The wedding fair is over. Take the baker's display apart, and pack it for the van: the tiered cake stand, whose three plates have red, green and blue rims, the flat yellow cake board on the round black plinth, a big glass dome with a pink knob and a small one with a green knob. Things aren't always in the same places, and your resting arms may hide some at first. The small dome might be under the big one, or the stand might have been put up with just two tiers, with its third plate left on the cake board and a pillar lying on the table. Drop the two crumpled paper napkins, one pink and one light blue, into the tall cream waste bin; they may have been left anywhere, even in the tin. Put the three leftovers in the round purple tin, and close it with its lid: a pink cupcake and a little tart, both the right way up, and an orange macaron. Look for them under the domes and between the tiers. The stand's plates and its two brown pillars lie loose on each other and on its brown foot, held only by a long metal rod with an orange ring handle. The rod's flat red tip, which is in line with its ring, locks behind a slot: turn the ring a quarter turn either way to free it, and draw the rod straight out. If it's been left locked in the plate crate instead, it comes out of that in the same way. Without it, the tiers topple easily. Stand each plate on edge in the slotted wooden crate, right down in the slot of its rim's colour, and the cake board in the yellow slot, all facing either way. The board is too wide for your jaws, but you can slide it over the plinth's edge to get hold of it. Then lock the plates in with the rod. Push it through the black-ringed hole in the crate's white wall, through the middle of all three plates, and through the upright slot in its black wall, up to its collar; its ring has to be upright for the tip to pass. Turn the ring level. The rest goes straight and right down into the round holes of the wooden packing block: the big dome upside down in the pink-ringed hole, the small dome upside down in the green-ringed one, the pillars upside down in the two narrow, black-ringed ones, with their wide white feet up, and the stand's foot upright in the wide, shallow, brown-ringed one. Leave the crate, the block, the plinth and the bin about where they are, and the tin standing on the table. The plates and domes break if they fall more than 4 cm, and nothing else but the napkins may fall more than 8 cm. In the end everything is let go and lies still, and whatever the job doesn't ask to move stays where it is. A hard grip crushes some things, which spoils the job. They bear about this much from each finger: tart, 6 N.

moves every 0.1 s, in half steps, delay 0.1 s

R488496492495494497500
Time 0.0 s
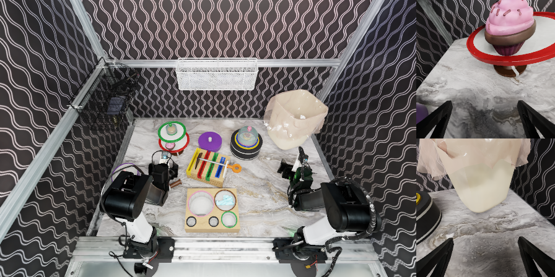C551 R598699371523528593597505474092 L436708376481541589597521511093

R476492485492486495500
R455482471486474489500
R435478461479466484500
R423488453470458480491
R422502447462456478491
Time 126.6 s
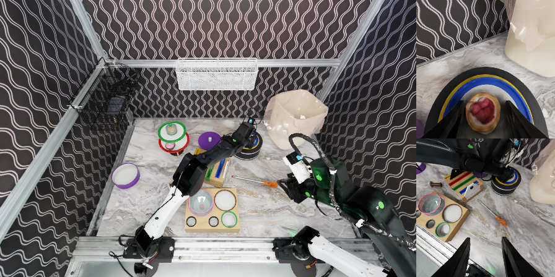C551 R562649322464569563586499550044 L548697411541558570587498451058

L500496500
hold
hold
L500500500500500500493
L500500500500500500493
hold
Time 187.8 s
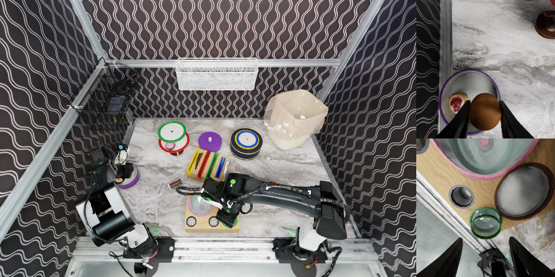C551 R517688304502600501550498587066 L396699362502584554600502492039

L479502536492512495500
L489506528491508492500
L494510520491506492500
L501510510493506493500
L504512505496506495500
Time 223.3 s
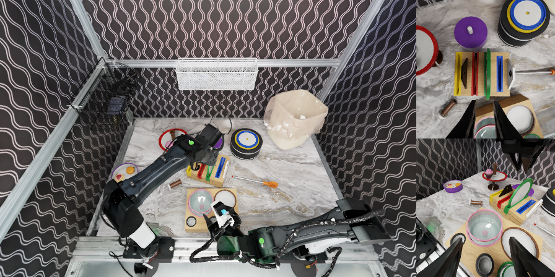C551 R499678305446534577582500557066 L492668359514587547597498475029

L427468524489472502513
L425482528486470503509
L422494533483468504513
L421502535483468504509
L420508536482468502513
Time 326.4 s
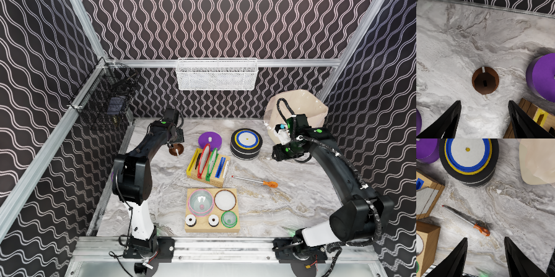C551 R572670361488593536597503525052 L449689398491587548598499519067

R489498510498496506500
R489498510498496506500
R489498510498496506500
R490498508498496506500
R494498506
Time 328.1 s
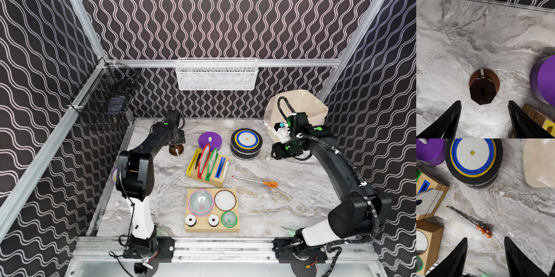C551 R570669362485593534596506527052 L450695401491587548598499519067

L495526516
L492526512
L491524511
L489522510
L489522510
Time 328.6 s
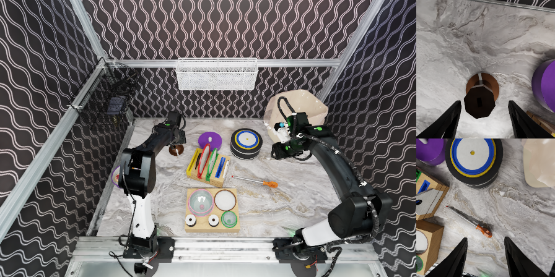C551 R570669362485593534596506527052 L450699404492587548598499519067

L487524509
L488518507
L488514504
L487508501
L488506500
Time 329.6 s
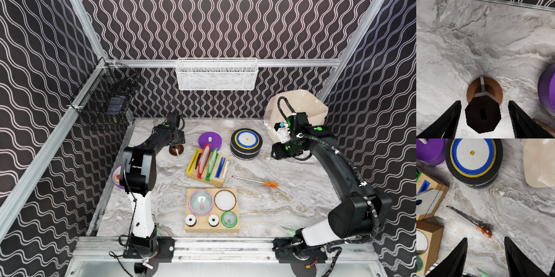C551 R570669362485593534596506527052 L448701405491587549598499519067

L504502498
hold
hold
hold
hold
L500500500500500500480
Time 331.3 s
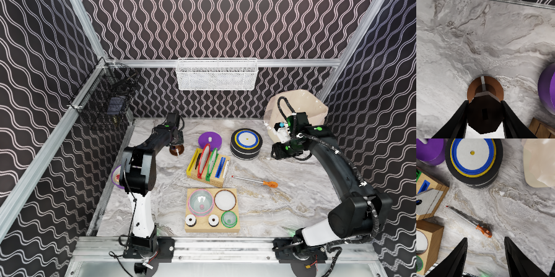C551 R570669362485593534596506527052 L448702405492587548598499519044

L501472498
L500448496
L500426493
L501404487507500497490
L501386484512500496490
L502376478515500495490
L504364479519500493490
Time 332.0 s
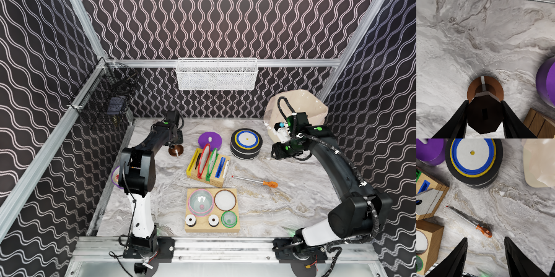C551 R571669362485593534596506527052 L448696401492590544598500518044

L506362480520500494490
L508366477520498494490
L511370472520498494490
L514372466520498494490
L518374464520498494490
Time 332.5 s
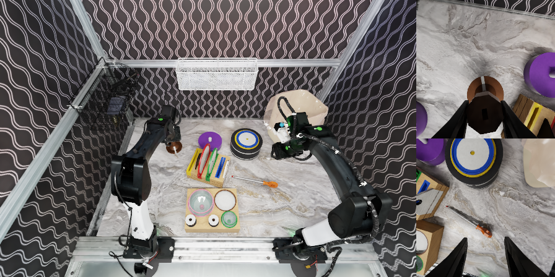C551 R571669362485593534596506527052 L448682395494588547598497519044

L525374461522498492490
L529376459522498492490
L528380454520498491490
L530384450519498493490
L532388447520496494490
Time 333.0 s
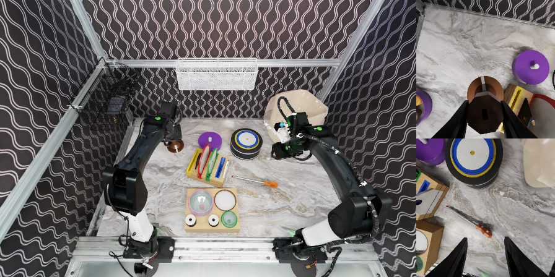C551 R571669362485593534596506527052 L453670388497586550598493517044

L533394445520496494490
L532398442520494494490
L531404441519492496490
L532410440519492496490
L535416439518492495490
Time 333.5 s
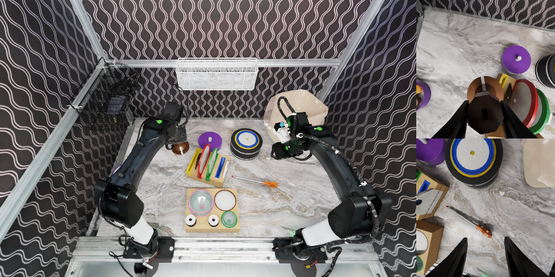C551 R571669362485593534596506527052 L462661377500585553598491515044

L535420439518492495490
L536426437518490495490
L537430436518490495490
L537434436518488495490
L537440436518488495490
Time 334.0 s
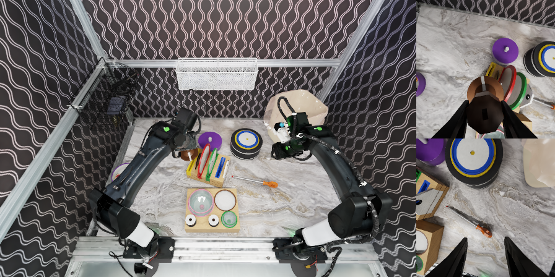C551 R571669362485593534596506527052 L474656365502584554599490513044

L537448436518486495490
L537452436518486495490
L536458437518486495490
L535466439515486495490
L533472441514484497490
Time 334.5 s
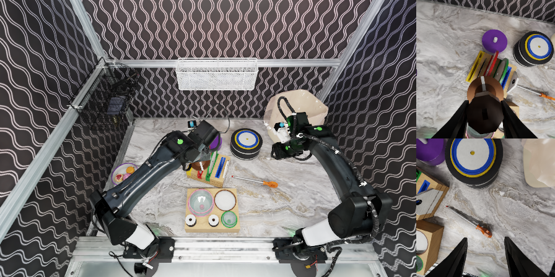C551 R571669362485593534596506527052 L487655351503583556599489512044

L533480441512484496490
L517480463513484499490
L521488468510484499490
L526494467509486501490
L520490473511486502490
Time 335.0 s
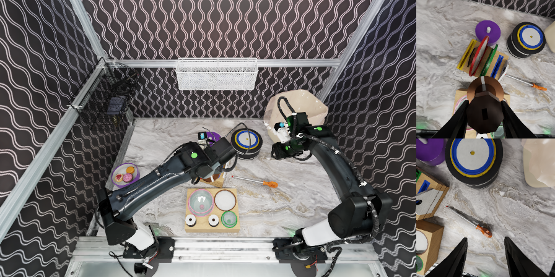C551 R571669362485593534596506527052 L496658341502583556598489514044

L529494466510490499490
L529496466510488499490
L519490479512488500490
L523498475509490501490
L525502476508490503490
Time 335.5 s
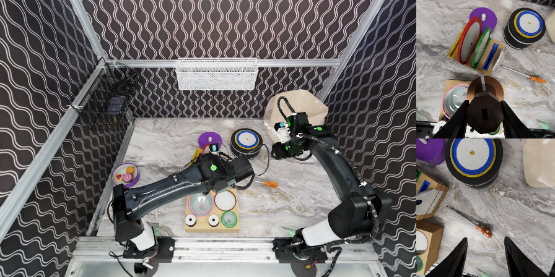C551 R571669362485593534596506527052 L506663332501584554598489515044

L527508472507490504490
L531516470506492506490
L522516476504492505490
L514514483504492505490
L507514490501494506490
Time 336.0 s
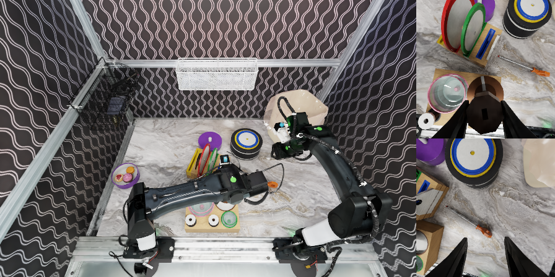C551 R571669362485593534596506527052 L513672326497586552598493517044

L503516492501494506490
L497518498498496506490
L490520501496498507490
L487512501496498507490
L487514499498498506490
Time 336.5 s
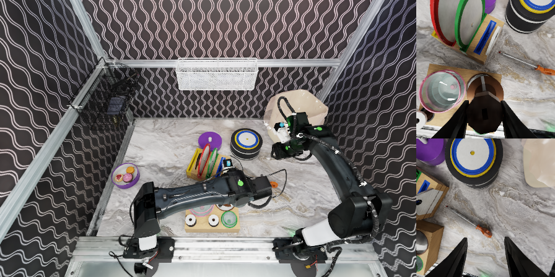C551 R571669362485593534596506527052 L515677325495587549598496518044

L486514503500498507490
L483514504501498506490
L483512504501498506490
L485510505
L484508506
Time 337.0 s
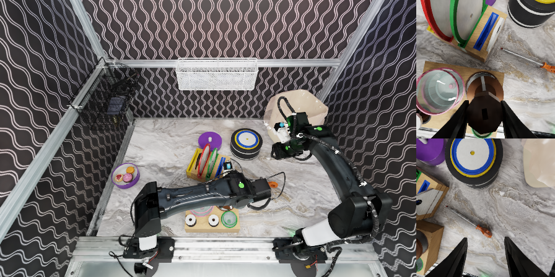C551 R571669362485593534596506527052 L515681324494588548598497518044

L486506507
L484502506
L485494505
L485490505
L483488504503500507490
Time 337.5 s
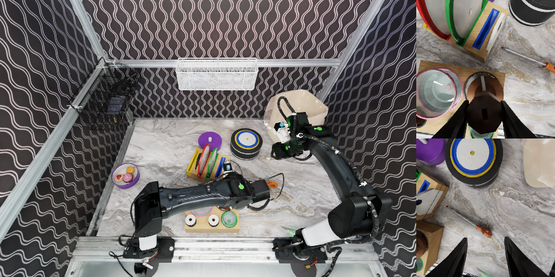C551 R571669362485593534596506527052 L515684325494588548598496518044

L483488504503500507490
L482490502503500507490
L483490504503498507490
L483490504
L488490504
L492488505
L498488506
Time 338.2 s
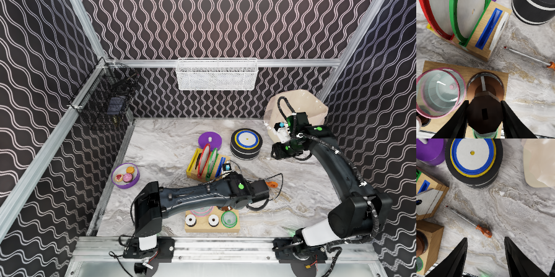C551 R571669362485593534596506527052 L513684325491588547598500518044

L501490506
L504490505
L505492503
L503492502
L503496499
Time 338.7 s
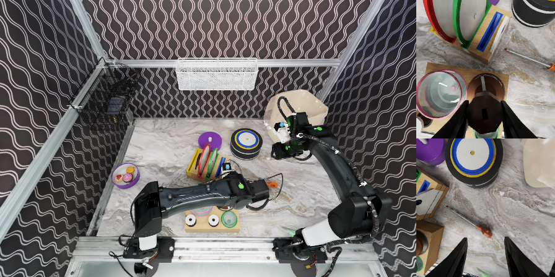C551 R571669362485593534596506527052 L513683325491587549598500519044

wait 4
L500502504486500496490
L499506509471502493490
L500512507469502492490
L502522497474506495490
L507528481479508499490
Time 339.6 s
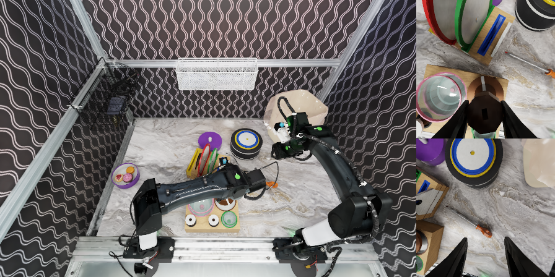C551 R571669362485593534596506527052 L512682330492590542597498523044

L509530479484508499490
L507532481487508499490
L506534483488508500490
L504536486488506500490
L506532487488506500490
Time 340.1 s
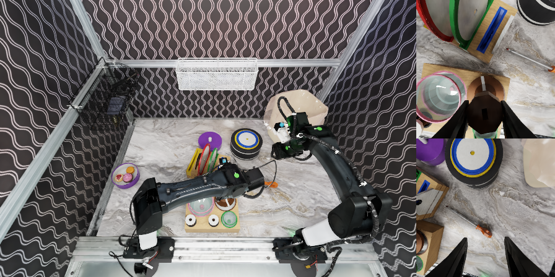C551 R571669362485593534596506527052 L512684329493591540598498521044

L506528487491504499490
L503526488490504501490
L503528485494504501490
L503528481501504503490
L504532479505504503490
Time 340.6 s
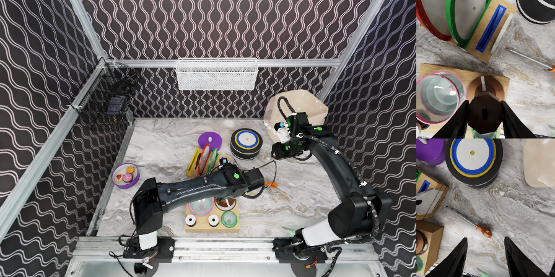C551 R571669362485593534596506527052 L513685329494591540598497520044

L503532481510502507490
L503534481510502507490
L503534481511500505490
L502532482507500504490
L501532487
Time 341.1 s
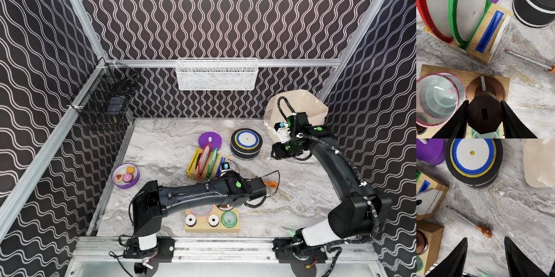C551 R571669362485593534596506527052 L513686327492586550598498519044

L500530488
L500530488
L500530488
L500530488494502501490
L501530491493500503490
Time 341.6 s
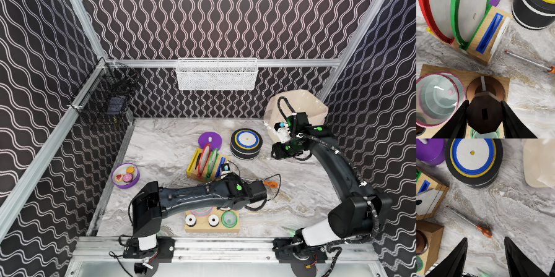C551 R571669362485593534596506527052 L513686326493585552598497519044

L501530491492500502490
L504530491489500502490
L504530491489500502490
L504530491489500502490
L504530491489500502490
L504530491489500502490
L502520489498500503490
L501512487504500505490
L501508487508500505490
L500504488510500507490
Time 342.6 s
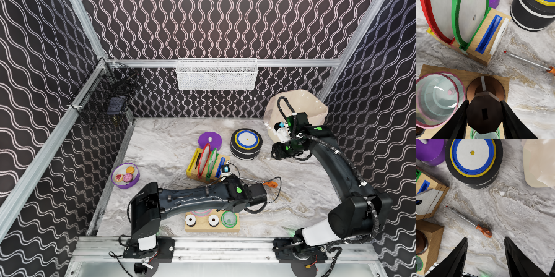C551 R571669362485593534596506527052 L513686326493584554598497519044

L499508487510500507490
L498506492515500507490
L496508495515500507490
L498508496510500507490
L498508496507500507490
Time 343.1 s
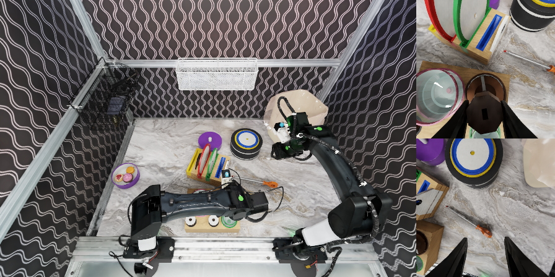C551 R571669362485593534596506527052 L513687323492581558598496519044

L498510496506500506490
L498508496505502508490
L499506497503502507490
L499508502496502507490
L497512505491502506490
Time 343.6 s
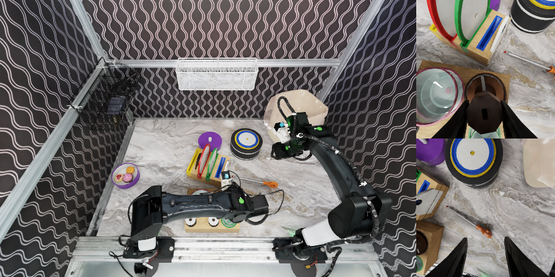C551 R571669362485593534596506527052 L513688323492580559598495520044

L497514508487502506490
L500516507481504504490
L499520509476504504490
L499520509475504505490
L500518504480504506490
L500516500484504506490
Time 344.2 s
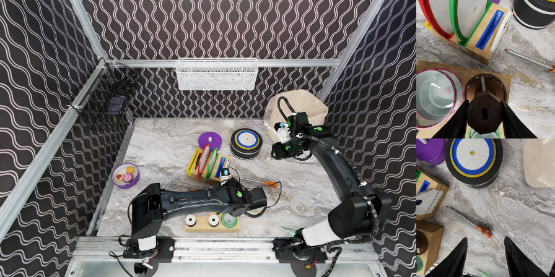C551 R571669362485593534596506527052 L513689325493585552598496520044

L499514497488504507490
L499514497491504506490
L499514497491502506490
L499514497491502506490
L499514497491502506490
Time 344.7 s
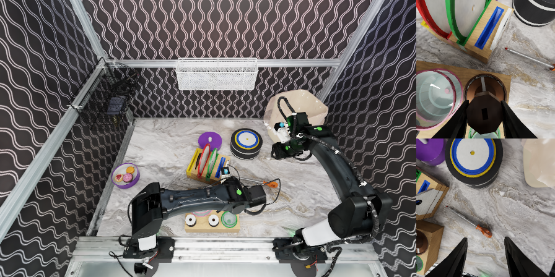C551 R571669362485593534596506527052 L513689325493586551598497519044

L498512496494500506490
L498512496495500504490
L496512495
L496510495
L496510495
L496510495
L496510495496500502514
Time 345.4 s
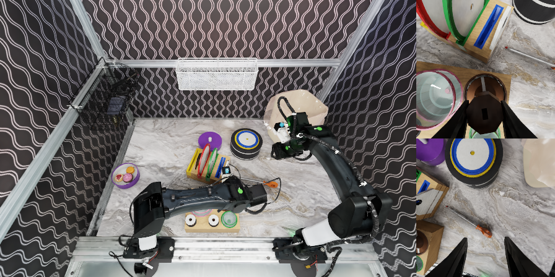C551 R571669362485593534596506527052 L514689325492586550598498518044

L496510495496500502513
L496510495496500502512
L496500500
L497490501
L498488503
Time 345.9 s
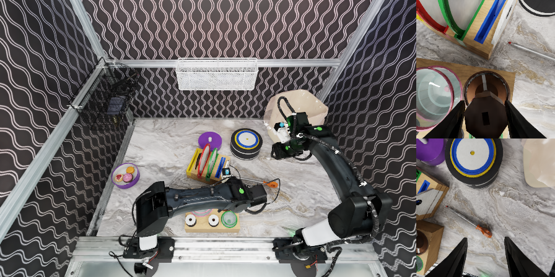C551 R571669362485593534596506527052 L513692324491588547598501519056

L498474503
L498458503
L501438503
L504418505505500496500
L499418509505502496500
L491430511506504499500
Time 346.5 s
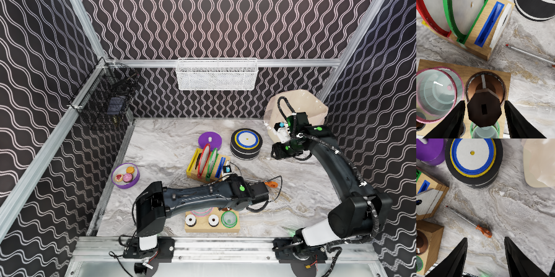C551 R571669362485593534596506527052 L515685325492588547598499518056

L478438519504510500500
L475434531506514499500
L472426546508520495500
L474422555509528494500
L473426564512536493500
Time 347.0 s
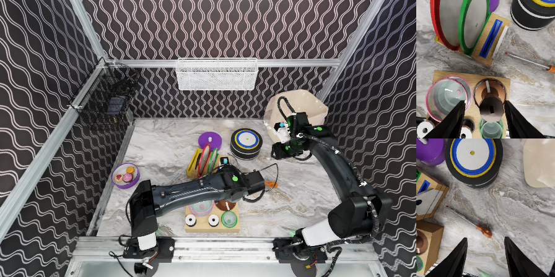C551 R571669362485593534596506527052 L509677331493587548599501512056

L476432568512542493500
L487452549509536494500
L492458552509538494500
L495460559510542492500
L496464550510536492500
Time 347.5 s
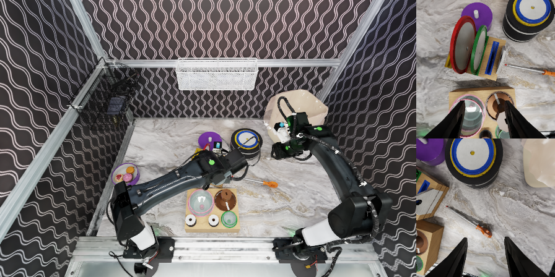C551 R571669362485593534596506527052 L501669342503586550600500493056

L495458559512538489500
L499456564513544487500
L503462554513538487500
L499460564516540486500
L504458567517548485500
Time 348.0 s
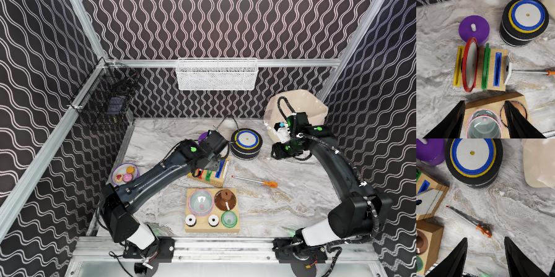C551 R571669362485593534596506527052 L495667353513586550597499476056

L510458554517540485500
L507458564519540486500
L510460569520546484500
L505464581521548485495
L501468594521548485495
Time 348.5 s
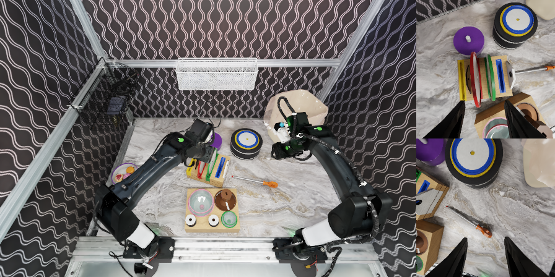C551 R571669362485593534596506527052 L488665365525584548591496458054

L514474592523550486500
L521472592524552485500
L521472590527550484500
L520472591528548482500
L519478588527546484500
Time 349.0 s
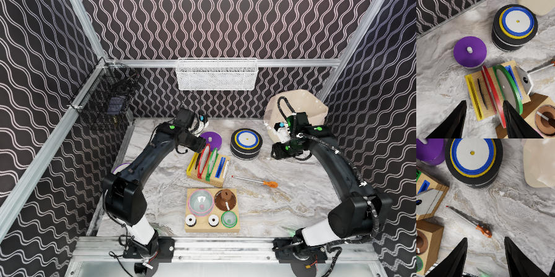C551 R571669362485593534596506527052 L484670379538583541579494439052

L520482587527542484500
L522488583527540484500
L523494579527538484500
L524498577526534486500
L522502576526532486500
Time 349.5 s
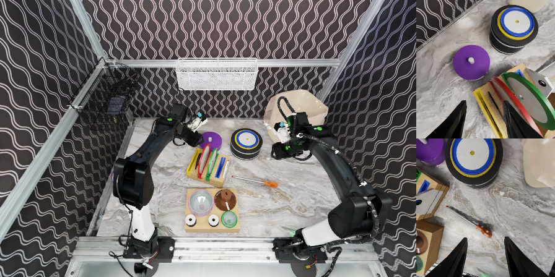C551 R571669362485593534596506527052 L482678391548580535566493425052

L523508575526528486500
L524512573526526486500
L527516569525522487500
L528518571525520487500
L529518566525518487500
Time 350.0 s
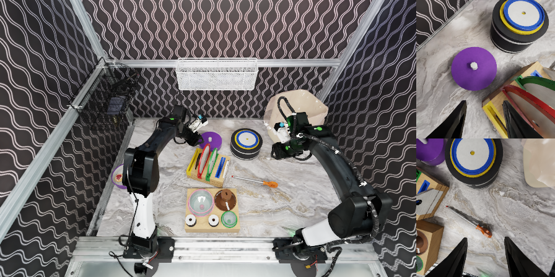C551 R571669362485593534596506527052 L483690400553579530557493418052

L528512561525514487500
L525502554525512487500
L525492550522510488500
L524492544519508489500
L523494538519508489500
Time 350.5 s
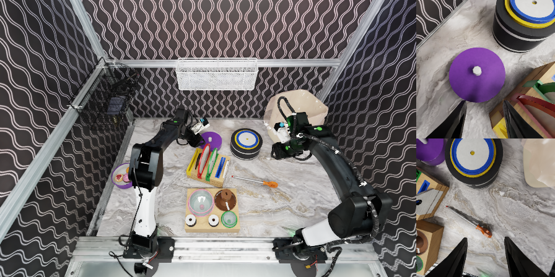C551 R571669362485593534596506527052 L485698404555577530554494416052

L521488537519508489500
L522486536519508489500
L523492531516506489500
L521496530514506490500
L520498527513506491500
